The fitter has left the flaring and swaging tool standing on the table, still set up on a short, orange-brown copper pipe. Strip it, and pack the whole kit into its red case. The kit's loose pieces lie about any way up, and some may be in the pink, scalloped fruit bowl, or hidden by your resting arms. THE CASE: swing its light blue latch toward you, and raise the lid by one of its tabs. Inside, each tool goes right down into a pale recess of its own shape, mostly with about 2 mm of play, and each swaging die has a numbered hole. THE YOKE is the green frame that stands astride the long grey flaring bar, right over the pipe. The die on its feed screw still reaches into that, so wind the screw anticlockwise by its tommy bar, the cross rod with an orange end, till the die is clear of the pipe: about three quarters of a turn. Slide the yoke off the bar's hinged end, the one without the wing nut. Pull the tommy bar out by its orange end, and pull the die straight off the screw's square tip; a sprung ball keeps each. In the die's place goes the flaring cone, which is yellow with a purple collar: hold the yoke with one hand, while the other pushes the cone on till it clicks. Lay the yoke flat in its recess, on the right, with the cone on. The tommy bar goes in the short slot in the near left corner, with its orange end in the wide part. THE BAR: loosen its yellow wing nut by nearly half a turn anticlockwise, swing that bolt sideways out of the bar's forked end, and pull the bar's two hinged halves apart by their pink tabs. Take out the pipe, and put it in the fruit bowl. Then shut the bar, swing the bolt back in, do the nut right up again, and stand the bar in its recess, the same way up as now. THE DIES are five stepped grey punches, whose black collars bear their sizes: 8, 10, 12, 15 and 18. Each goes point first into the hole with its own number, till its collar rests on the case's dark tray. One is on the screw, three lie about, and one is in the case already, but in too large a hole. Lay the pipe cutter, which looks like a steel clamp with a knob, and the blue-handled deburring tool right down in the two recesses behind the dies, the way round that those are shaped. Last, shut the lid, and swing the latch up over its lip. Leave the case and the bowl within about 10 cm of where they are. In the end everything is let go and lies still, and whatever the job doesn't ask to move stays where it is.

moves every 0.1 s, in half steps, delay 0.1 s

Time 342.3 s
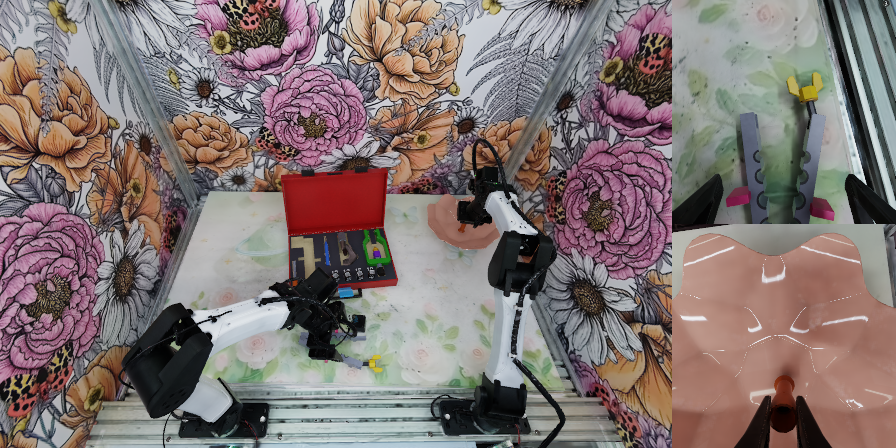C550 R614703430507591541599498486019 L509703326556582491483501401091

R498492500
R498492500
R498494500
R498494500
R498494500
R498492500
R498494500
R498494500
R500494500
R500494500
R500494500
R500494500
R500502500
R500510500504500500490
R500516500
R500520504
R501516510506500503490
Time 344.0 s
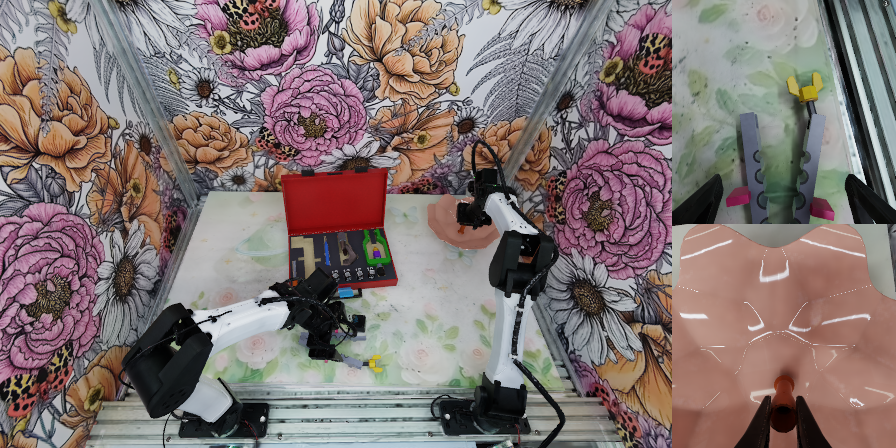C550 R613704429507591541599498486019 L509703326556582491483501401091

R501518508508500503490
R501520506506500503490
R501512506
R503508506
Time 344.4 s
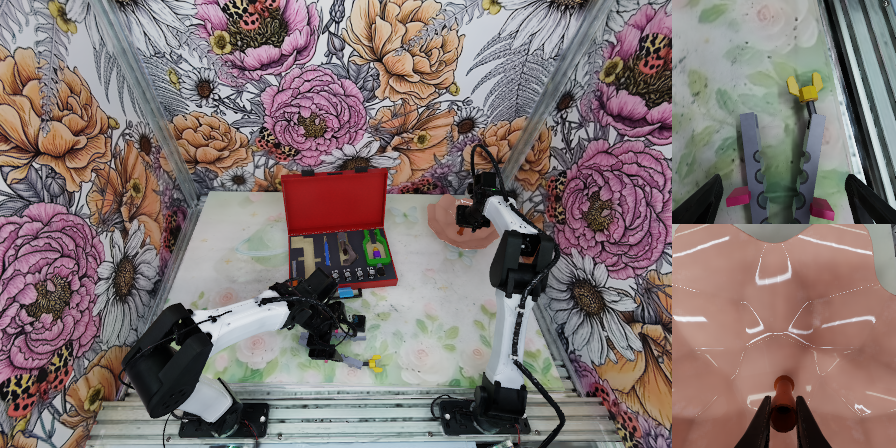C550 R613706429508590543599498486019 L509703326556582491483501401091

R502508504
R502508502
R502508500
R502508500
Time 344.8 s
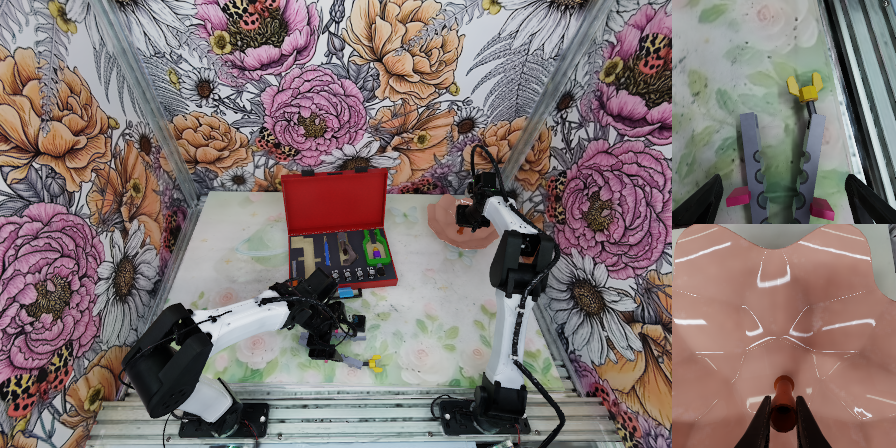C550 R613706430508589544599498486019 L509703326556582491483501401091

R502508500
R500508500
R500508498
R500508498
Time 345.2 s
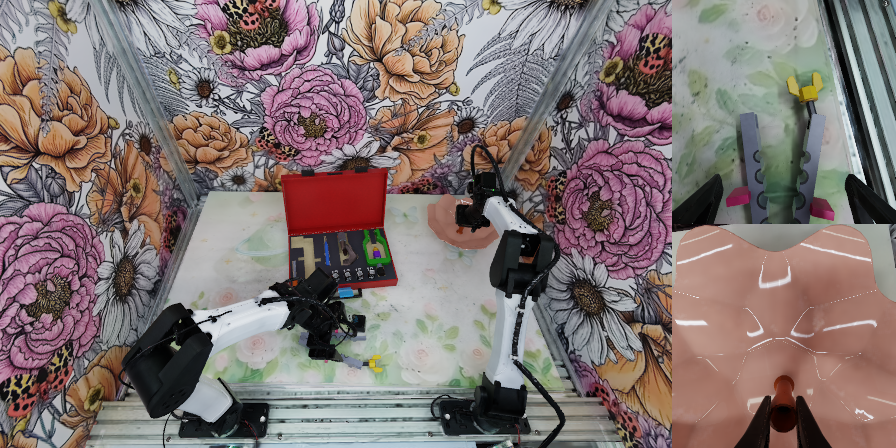C550 R613706430507589545599499486019 L509703326556582491483501401091

R500508498
R498508498
R498508498
R498508498
R498508498
R498506498
R500508498
R500506498
R500508498
R498506498
R498506498
R500506498
R500506498
R500506498
R500506498
R500506498 L506516499
R500506498 L512528499
R498506498 L516538500
R500506498 L518540504500500500500
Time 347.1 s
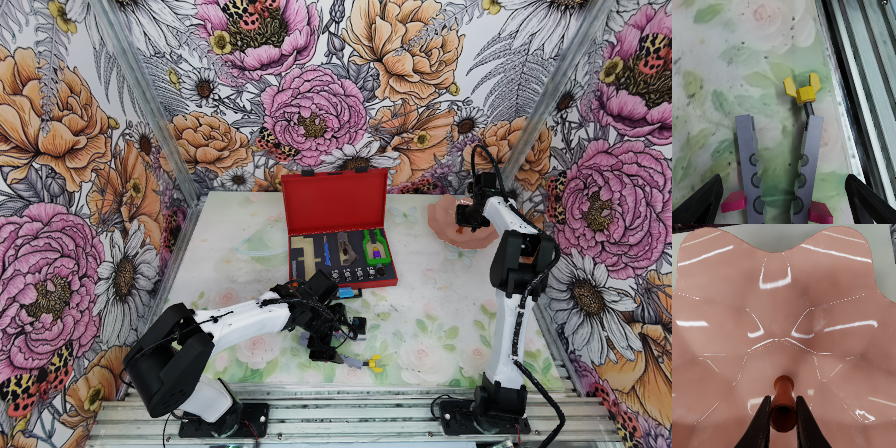C550 R613706430507589545599499486019 L510705325556582490482500402091

R500506498 L515534508
R500506498 L515526510
R500506498 L511518509
R498506498 L511518507
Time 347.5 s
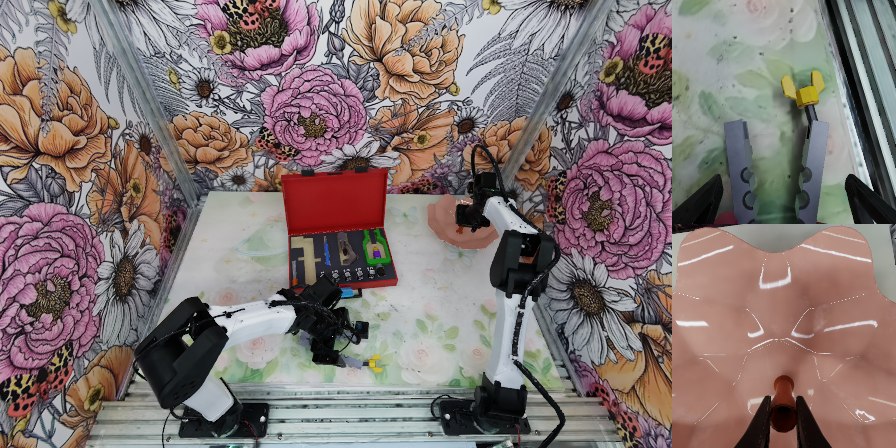C550 R613706430507589545599499486019 L511709325556582489481500402091

R500506498 L509522507
R500506498 L509526505
R500506498 L507526505
R498506498 L505520507
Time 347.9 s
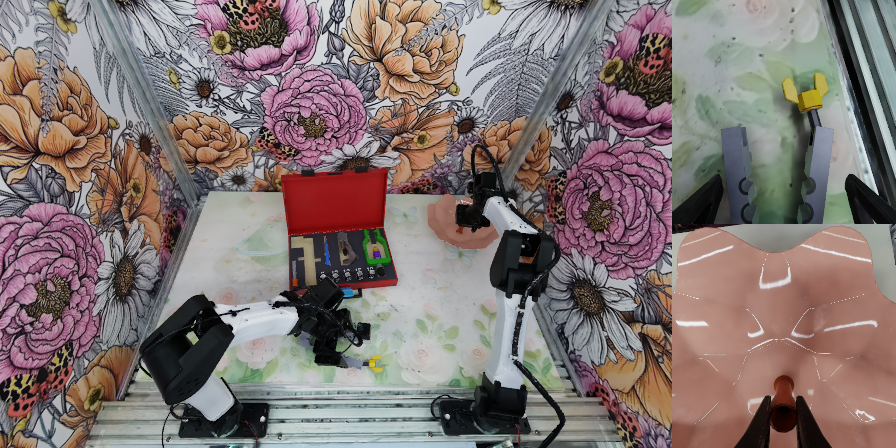C550 R613706430507589545599499486019 L513711325556582489481500402091

R500504498 L505514509
R500504498 L503512508
R500504498 L501512506
R498504498 L499510506
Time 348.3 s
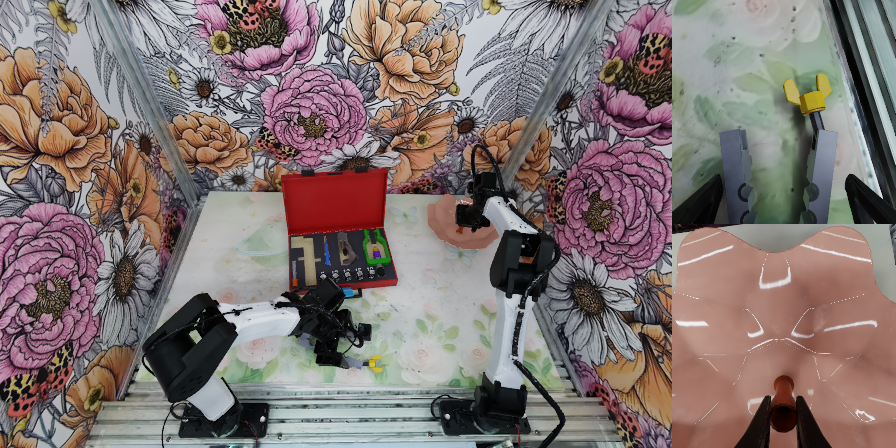C550 R613706430507589545599499486019 L513712325557582490481501402091

R500504498 L499510506
R500504498 L500510504
R500504498 L500506504
R498504498
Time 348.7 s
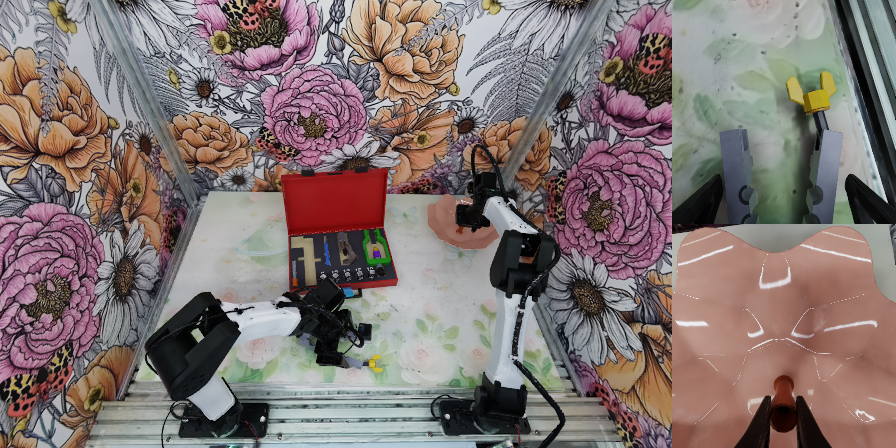C550 R613706430507589545599499486019 L513713325556582490482500402091

R500504498
R500504498 L500500500500500500460
R500504498 L500500500500502500460
R498504498 L498500500500502500460
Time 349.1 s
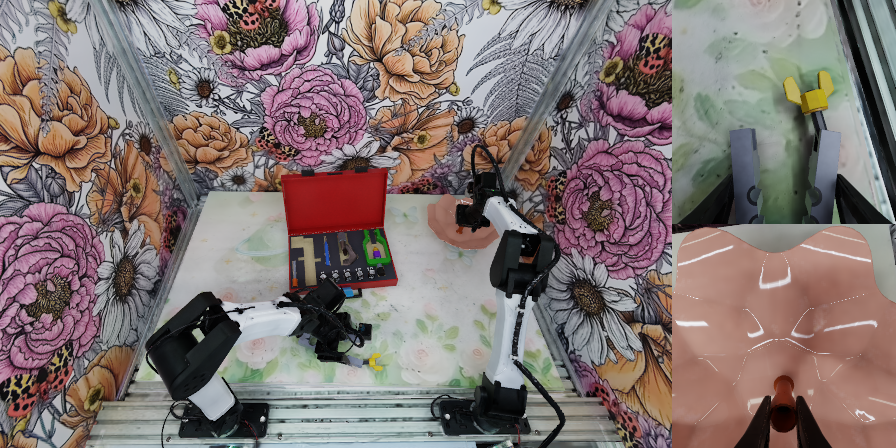C550 R613706430507589545599499486019 L513713326556582491482501402062

R500504498 L498500500500502502460
R500504498 L498500498500502502460
R500504498 L500500498500502502471
R500504498 L498500500500500502471
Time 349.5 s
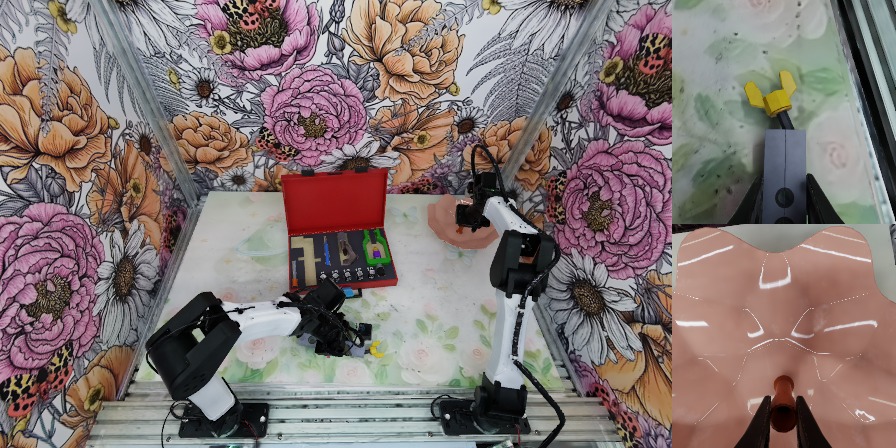C550 R613706430507589545599499486019 L513713326556582491482501402030

R500504498 L498500500500500502471
R500504498
R500504498
R500504498
R500504498
R498504498
R500504498
R500504498
R500504498
R500504498498500500522 L502484504
R500504498500500500522 L503466506504500498490
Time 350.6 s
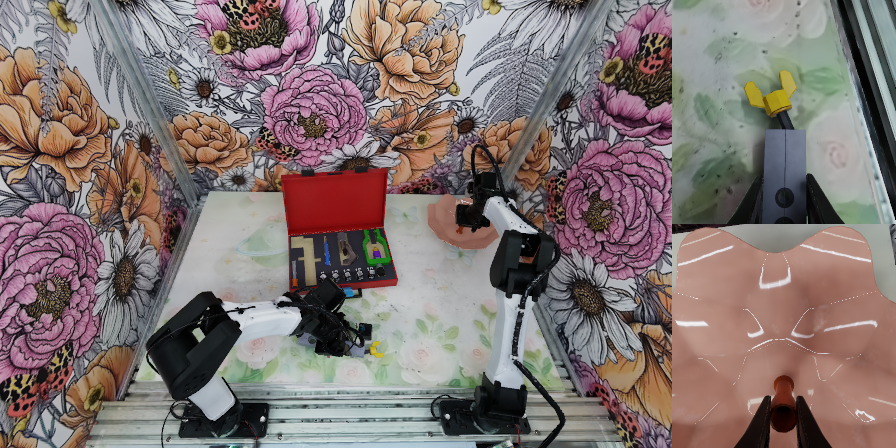C550 R613706430507589545599499486020 L513713326556582490482501402030

R499506494496500500518 L508426521522498484490
R500492496 L516386536542500467490
R497452508506496499500 L519348546564500447490
R495424511512492499500 L517336548578502436490
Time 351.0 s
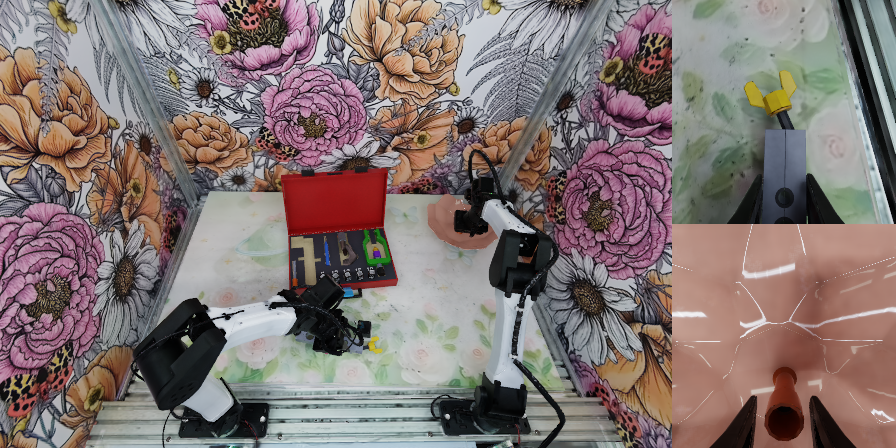C550 R613712427505592539599500486039 L512706327558582498483510402030

R476384495518474502500 L503354543577500438490
R460352477524456503500 L495368540577498442490
R437332438526434505519 L504398535558500454490
R421320415530418505519 L513420530542502467490
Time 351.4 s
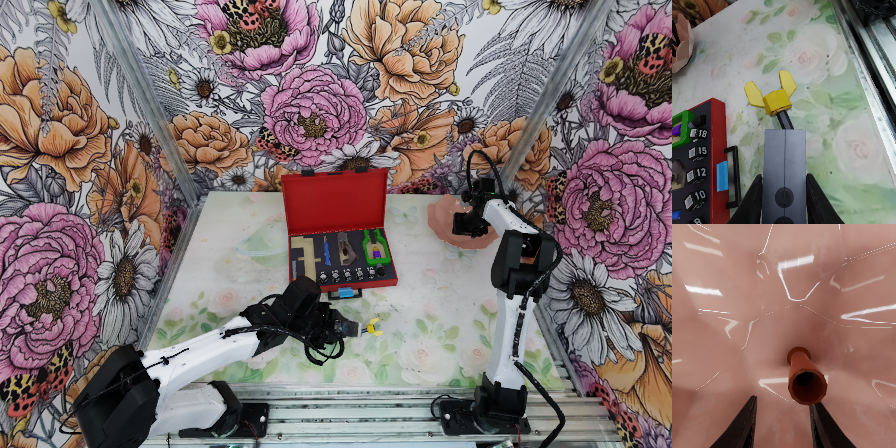C550 R608709422497593536600504498044 L510690330574564521489542410030

R409328399529408507510 L521434527529502473490
R403348394527402507500 L520444520523502478490
R404366390525400507500 L516450518520502480490
R405374382525400509500 L516452516520502480490
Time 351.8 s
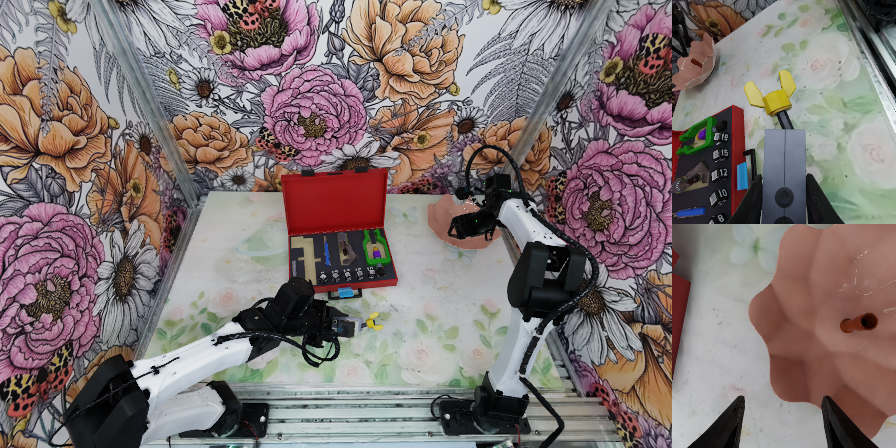C550 R597689405476590537592509538058 L510687332577558525492549413030

R400372384529400509500 L514454516518502482490
R398366388537398512500 L513458512516502484490
R390376387547400515500 L511464509512502487490
R389390383552400518500 L509476505507502491490
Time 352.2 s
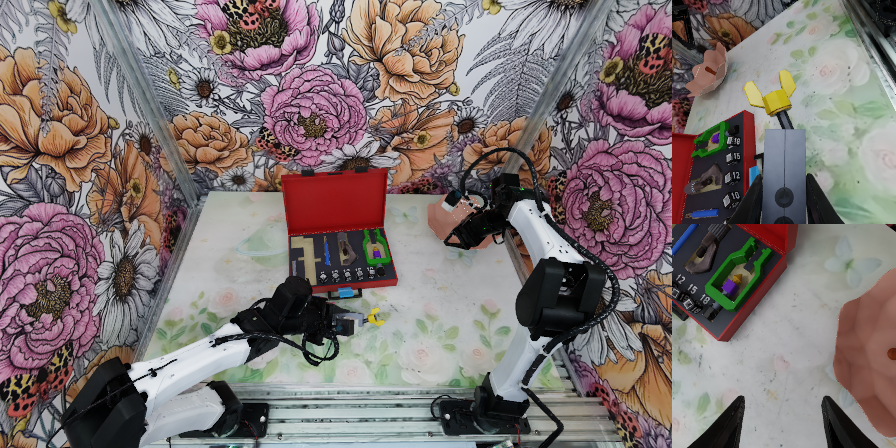C550 R584676389455585529565509575058 L511683334580553529494554416030

R388418371556404524500 L508486501503502494490
R389438365559408529500 L504494500
R391456359561412533500
R391458365564414535500
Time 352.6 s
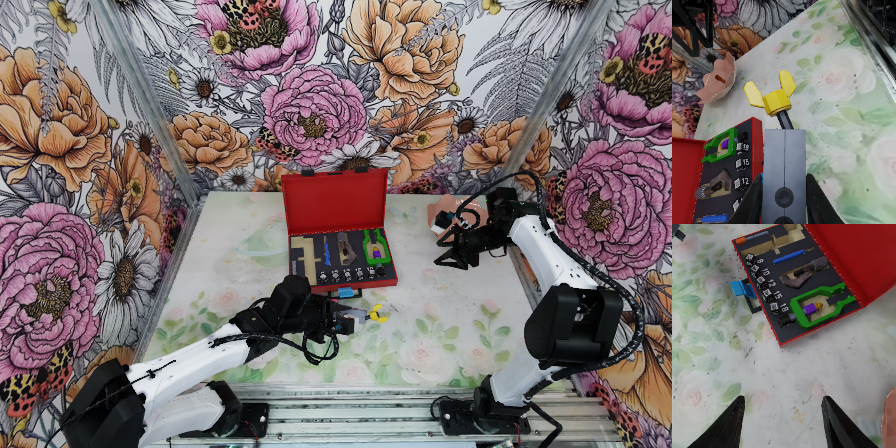C550 R569671369435574518525499597058 L512681334582549529495557418030

R393458375570416538500
R395458381572418540500
R397464394570426540500
R400468404566434538500
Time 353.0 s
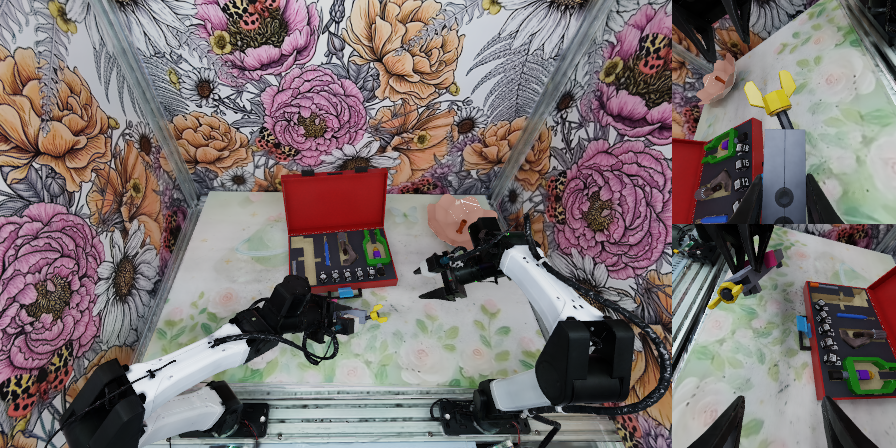C550 R553673347419559501486479597058 L512681334582549529495557418030

R412476424549450530500
R422482439534466524500
R449476470524482517500
R473470491519494514500
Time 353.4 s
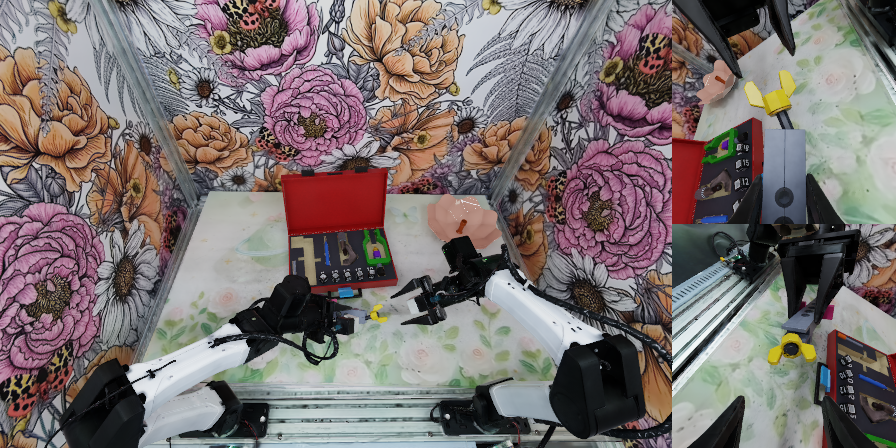C550 R540676333415551487464462586058 L512681334582549529495557418030

R487460507517500512500
R491462505513500512500
R494464501511500509500
R496464500511500509500
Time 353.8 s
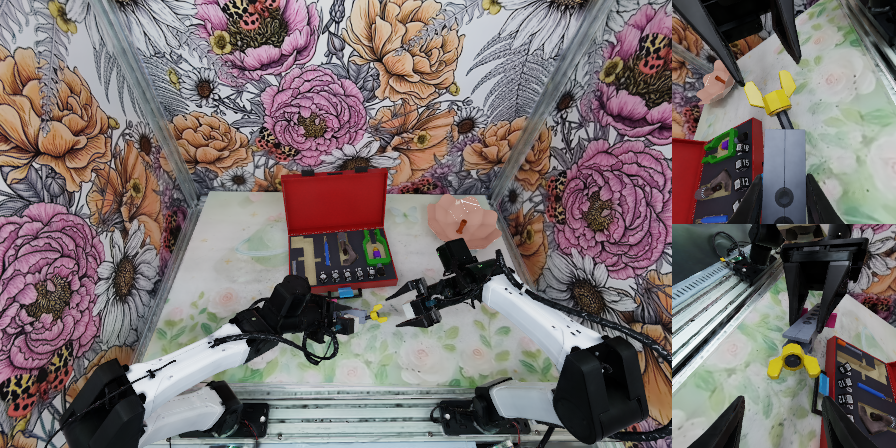C550 R537676333414550488464459584058 L512681334582549529495557418030

R496468498509498509500
R498478500507498507500
R498488502
R498492504
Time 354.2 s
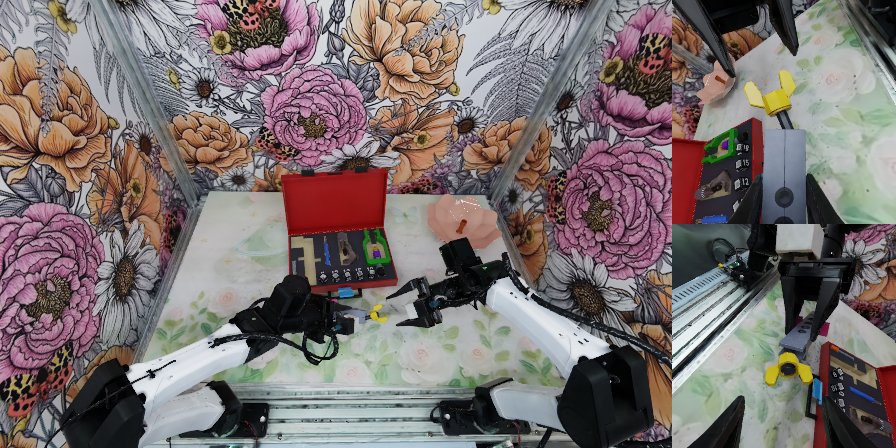C550 R537673332413547489465456583058 L512681334582549529495557418030

R500494504
R500494504
hold
hold
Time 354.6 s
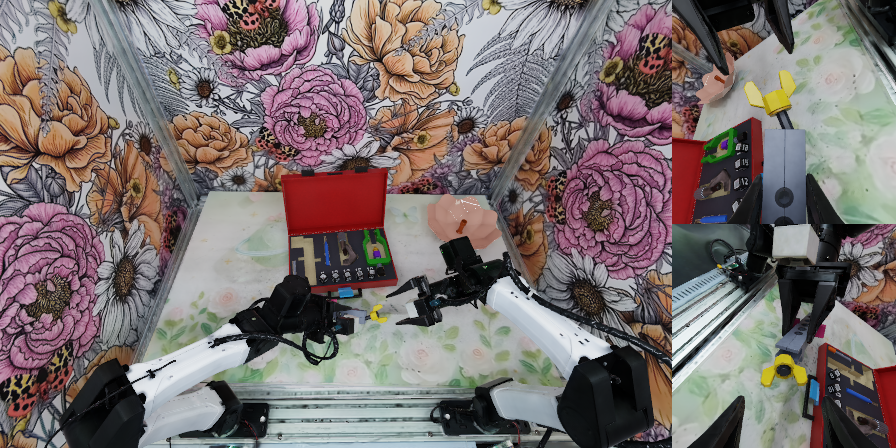C550 R537672333412547489466455582058 L512681334582550529495556418030

hold
hold
R488506499
R478512498
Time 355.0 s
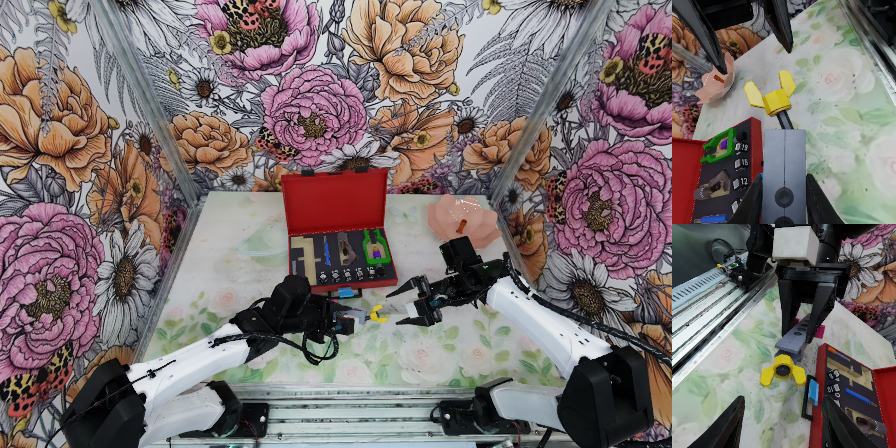C550 R537672333412547489465454582058 L512681334582550529495556417030

R472516495
R476522495
R482524498496504496500
R486522502498506496500
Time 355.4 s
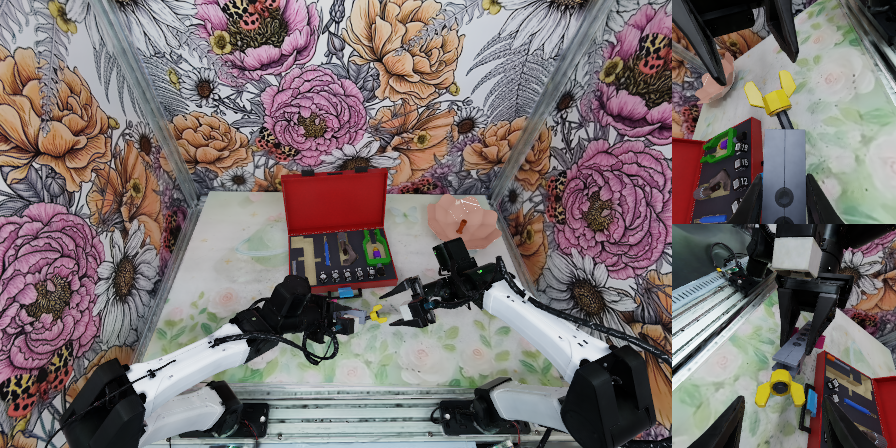C550 R533672332412545488465452580058 L512681334582550529495556417030

R486524500499506494500
R486526500497506494500
R488524501499506494500
R494522503499506494500
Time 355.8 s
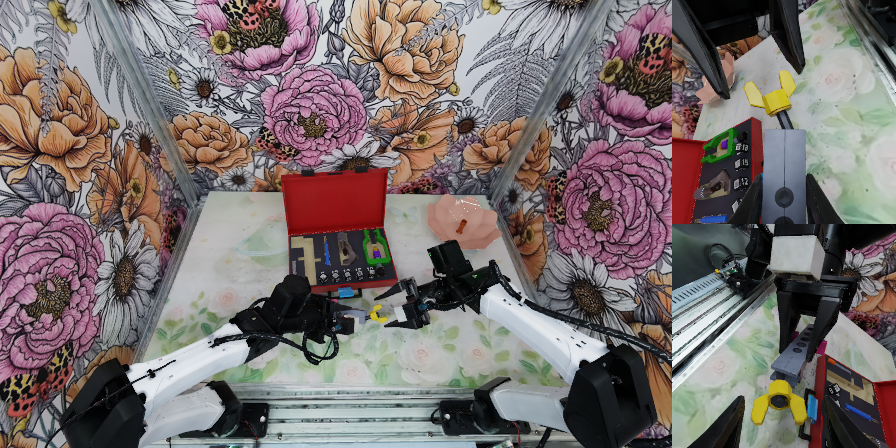C550 R530673331411544487465452580058 L512681334582550529495556417030

R498522504499506494500
R502520502499506494500
R502520500497506494500
R502522500497504494500
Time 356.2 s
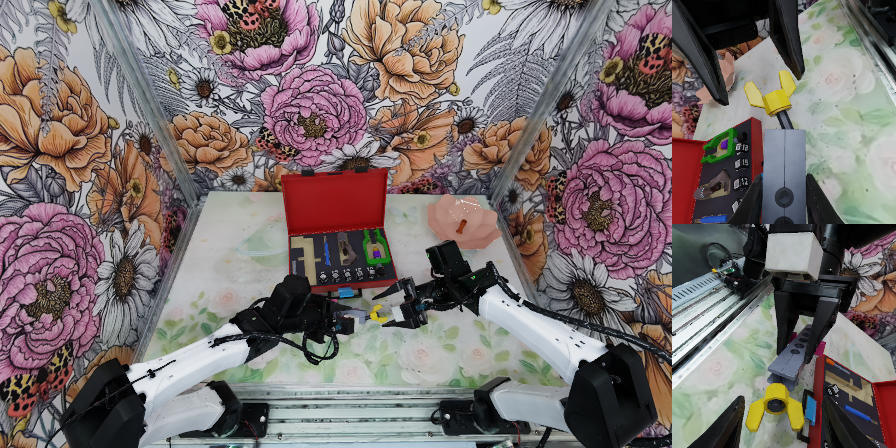C550 R529673332411544488465452580058 L512681334582550529495556417030

R502520500497504494500
R502516500499504494500
R502512500
R502506500
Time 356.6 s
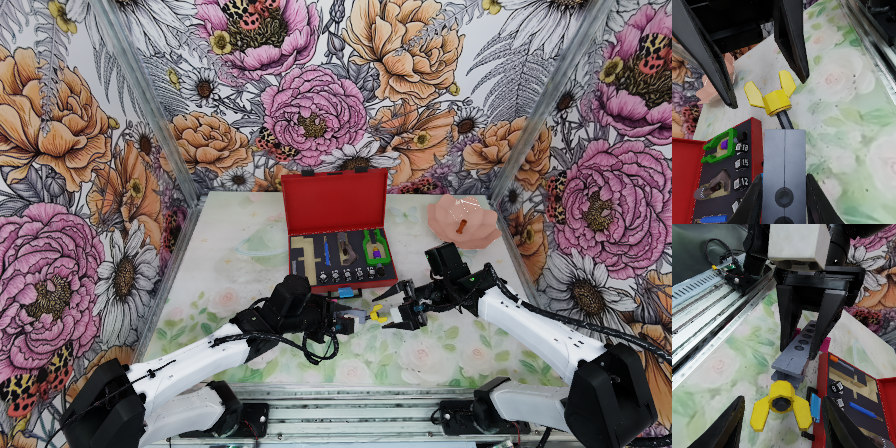C550 R529675332412546489465454581058 L512681334582550529495556417030

hold
hold
R500498500500500500460
R500498500500500500460
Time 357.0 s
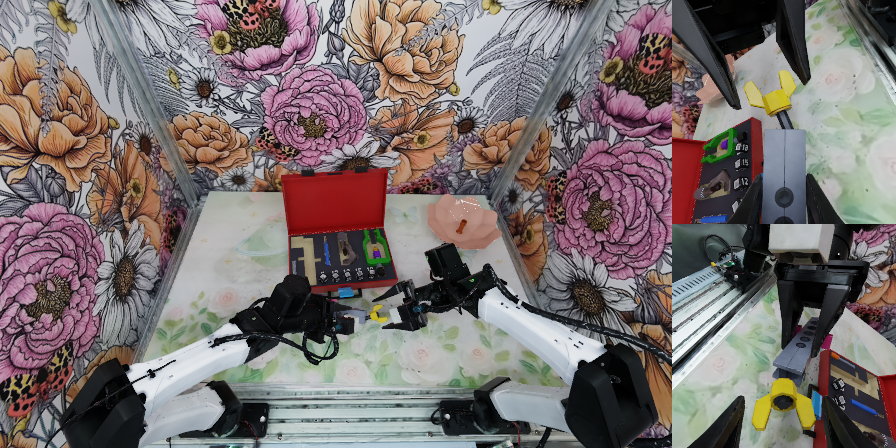C550 R529675332412547490465454582050 L512681334582550529495556417030

R500498500500500500460
R500498500500500500460
R500500500500500500460
hold
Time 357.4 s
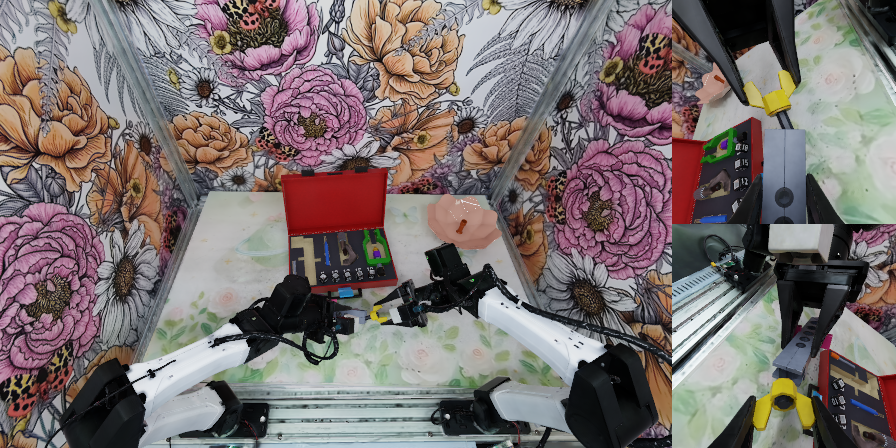C550 R529675332412547490466454582041 L512681334582550529495556417030

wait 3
R502502496496496498490 L499506494503510506490
R505504493494494495490 L497512490504518515490
R505502494493490493490 L497510492508528519490
R502500500491486491490 L496508496511532523490
R500502502491484489490 L494508497513536528490
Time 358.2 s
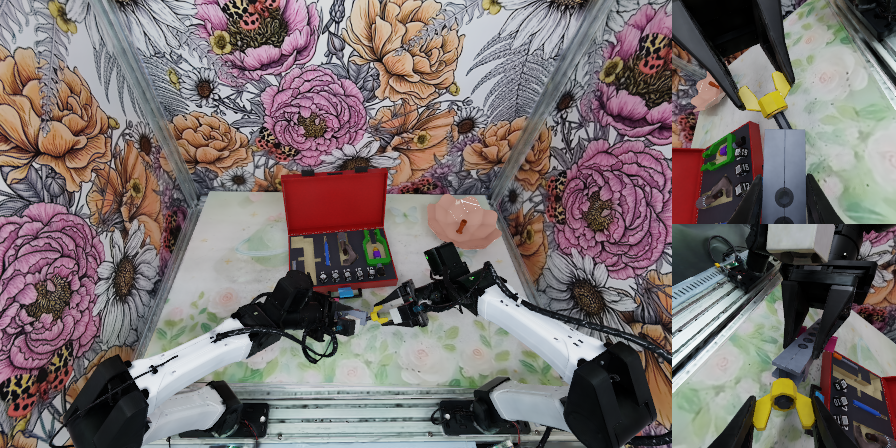C550 R530675332414549487463455581041 L513680334582553524486558420030

R500504498489484489490 L494508495515538530490
R501504494489482489490 L497510494515538530490
R501504494489482489490 L497510492513538528490
R501504494489482489490 L497510492513540528490
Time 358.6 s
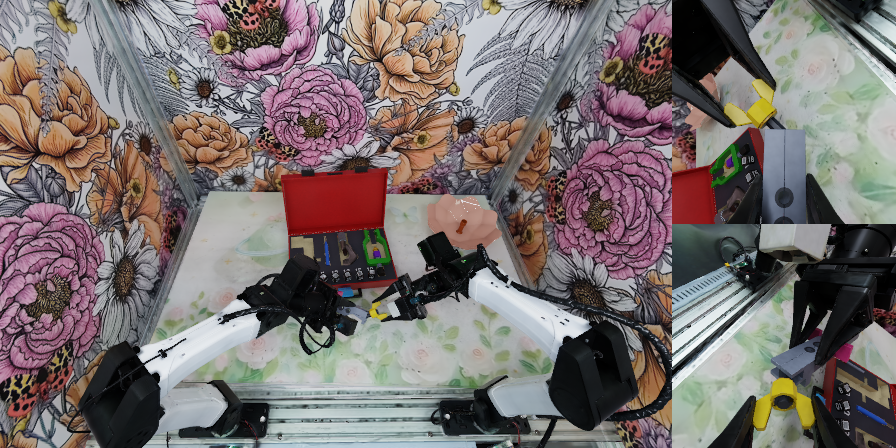C550 R529674333417552480455459580041 L513679336578561515465561429030

R501502494489482489490 L499510490513540528490
R501502492489482489490 L499510488513540530490
R501504492489482489490 L497510488513540530490
R499504492489482489490 L499508490513538528490
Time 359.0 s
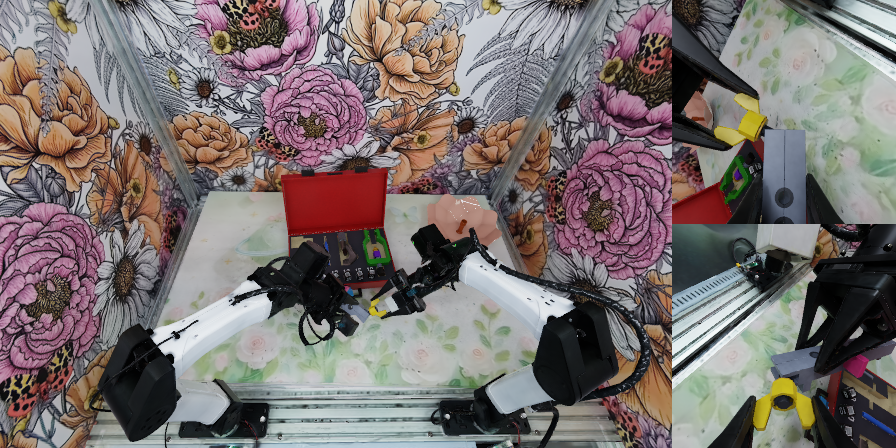C550 R529674335421555473448464577041 L514678337572569506446561443030

R497504492489482489490 L503506492513536526490
R497504492485486488490 L505506491512532521490
R495504491483492488490 L507504491510526517490
R495506487468508482490 L503506488505518511490
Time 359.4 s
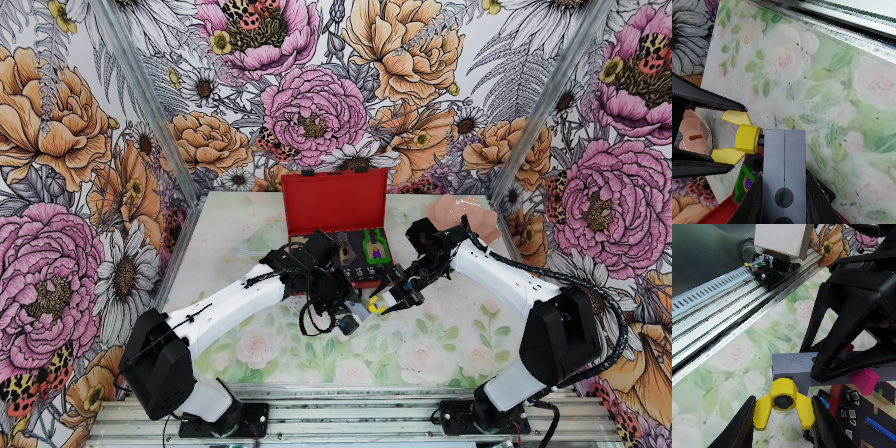C550 R528673337425558468443468575041 L516677338565576501431559457030

R495506487452522476490 L501506488501510506490
R495506487427544466490 L501506488500506504490
R497506488408560455490 L501506490
R497506490395570450490 L501506490
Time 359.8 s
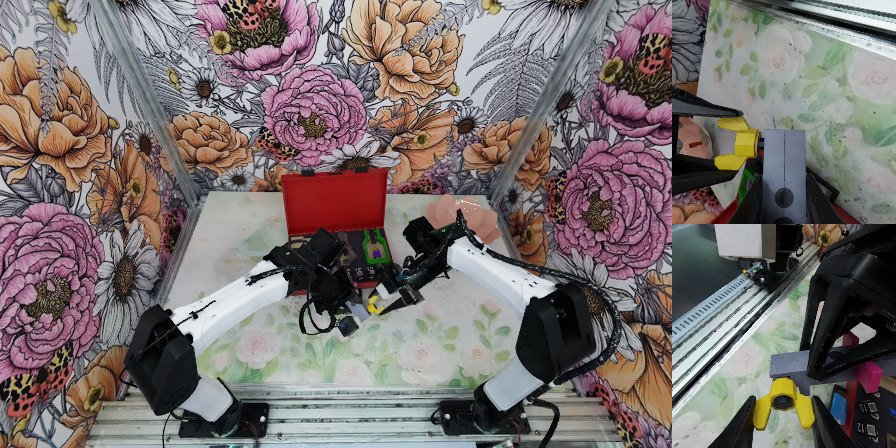C550 R528673336426559466451488586041 L516677338563578499428558462030

R497506490389576447490 L501506490
R497506490387580447490 L501506492
R495504491387580445490 L501504494
R495504491387582447490 L498504496
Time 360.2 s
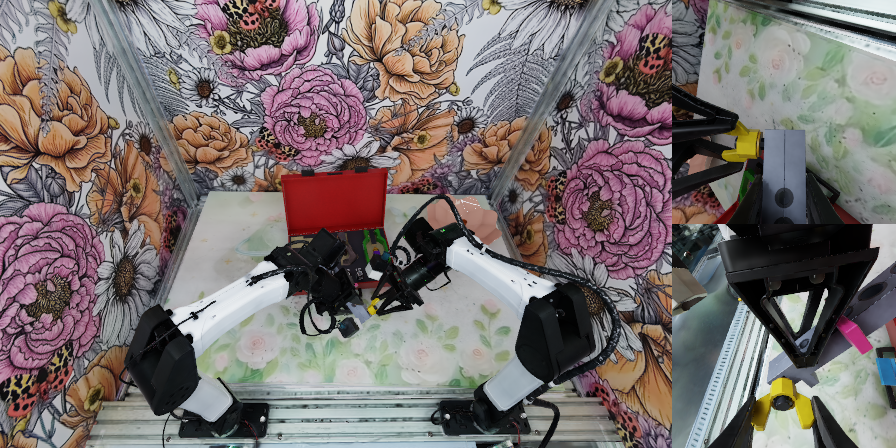C550 R528674336427559465488539591041 L516677338562578499427558463030

R495504493387580447490 L498504496
R495504493387580447490 L498506496
R495504493387580447490 L496506496
R493504493387582447490 L496506498496498502490
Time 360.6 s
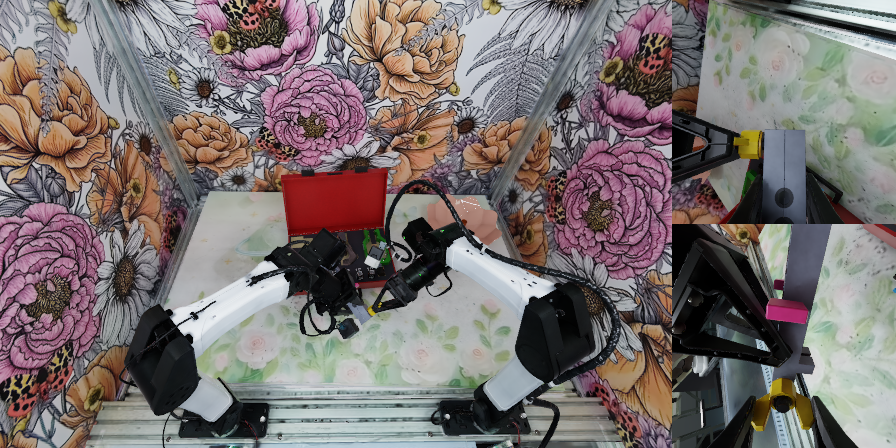C550 R528674335428559464533575557041 L517677337562578499426558465030

R493504495389580447490 L496506498494496501490
R493506495393578450490 L494506499494496503490
R491506495399574450490 L494508499494494503490
R490506497416560460490 L494508499496494504490
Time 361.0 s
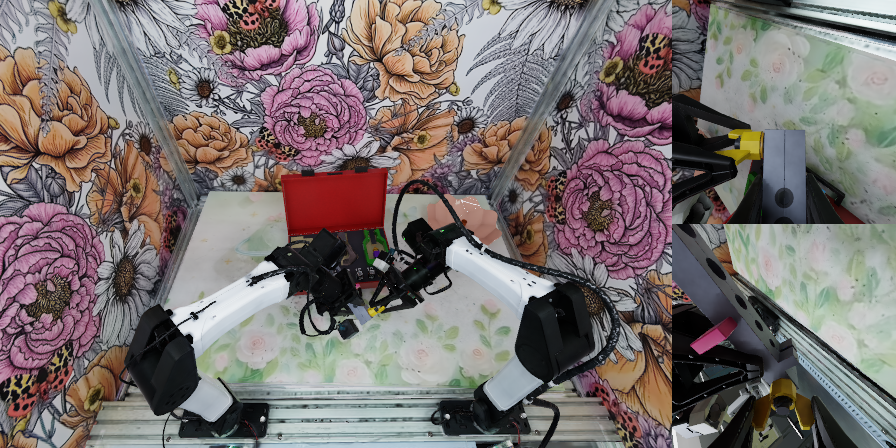C550 R528674335428559463564577497041 L517676337563578498426559466030

R491506495431548468490 L494508499496494504490
R491506495456530479490 L494508499496494504490
R491506495473516489490 L494508501498496504490
R491506495485506494490 L494508501498496504490
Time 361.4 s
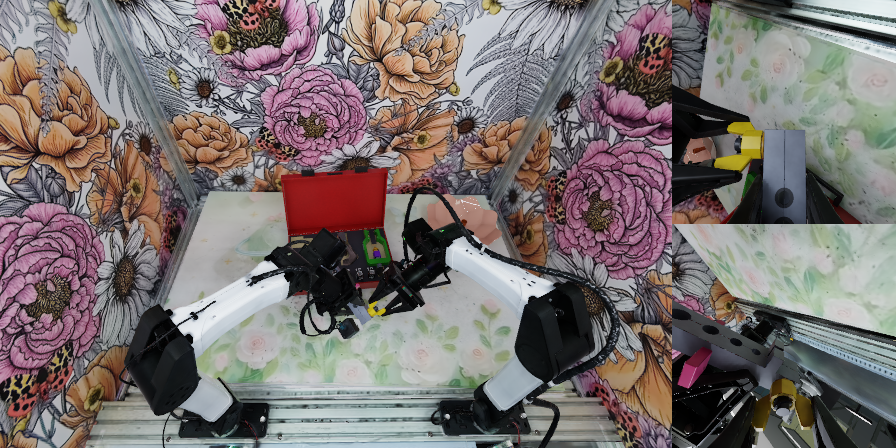C550 R528674335428558463569560460041 L517676337563578498427558465030

R491506495490500497490 L494508501
R491506495494498499490 L494508501
R490504497 L496508500
R492504497 L496508502
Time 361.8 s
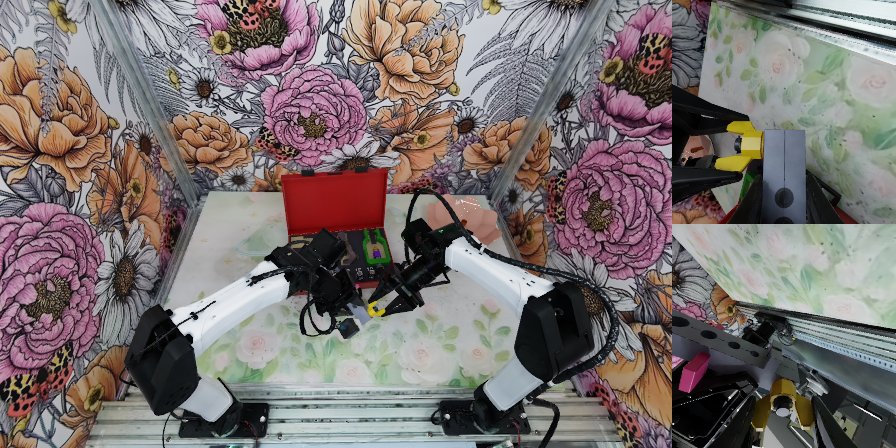C550 R527674335428558463569557456041 L517676337563578498427557463030

R494502497 L498506502
R494500495 L500504502
R496500496 L500504500
R496500496
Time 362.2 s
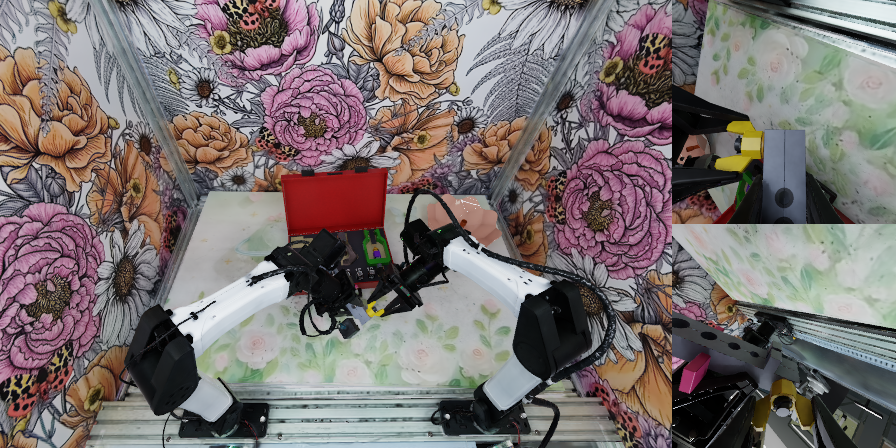C550 R527674335428558462569557455041 L516677336562579498427556461030

R496498496492504497490 L500504502
R496498496487508492490 L502502502
R496498496483512492490 L502502502
R496498496481512492490 L502502502
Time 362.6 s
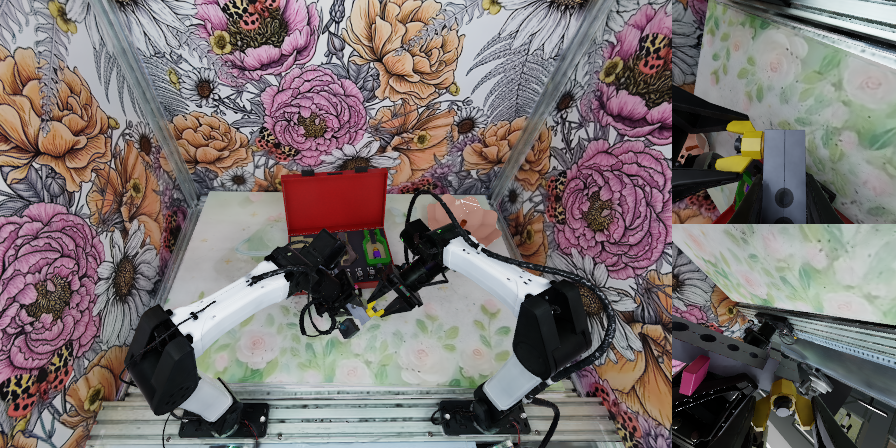C550 R527675335428558462569554451041 L516677336562579497427556461030

R496498496483512492490 L502502504
R496498498485510492490 L502502504
R498498498487510494490 L502502504
R498498498487508494490 L502502504
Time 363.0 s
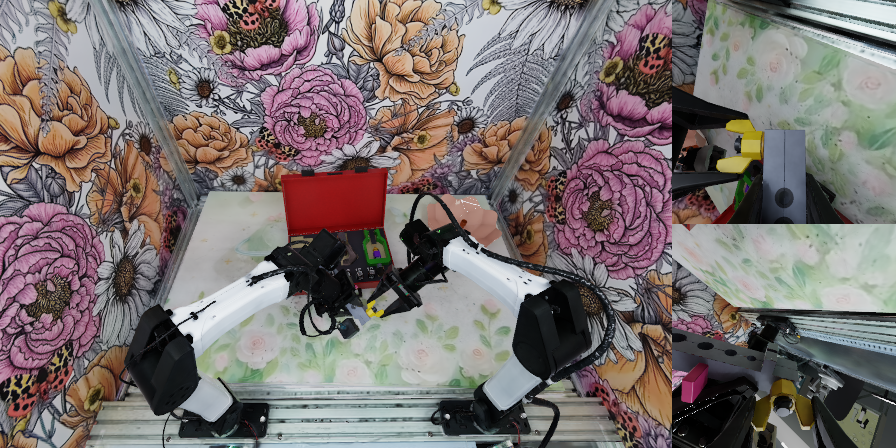C550 R527675335428558462568547444041 L516677336561579497427556461030

R500500500500500500490 L502502502
L504502504
L504502504
L504502504
R500500500500500500528 L504502504
R500500500500500500528 L504502504
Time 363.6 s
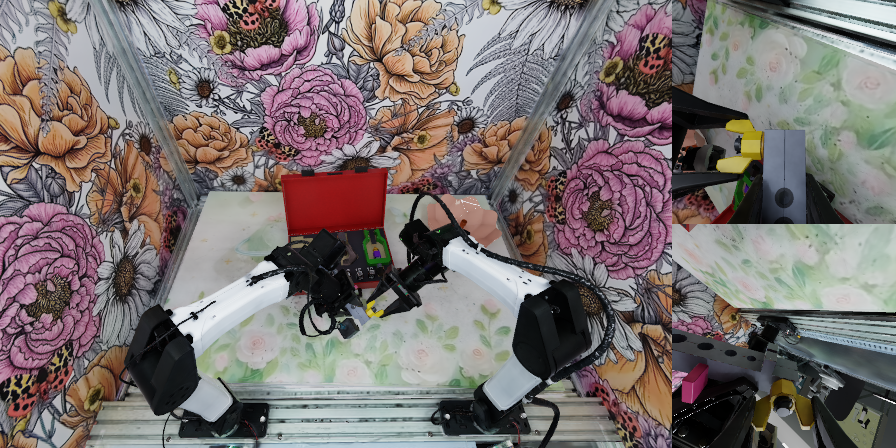C550 R527675335428558462568547443042 L516677336561579497427556461030

R500500500498500500525 L504500502
R504500504 L503494494
R505500507 L501488492500506496490
R505500507 L501490490
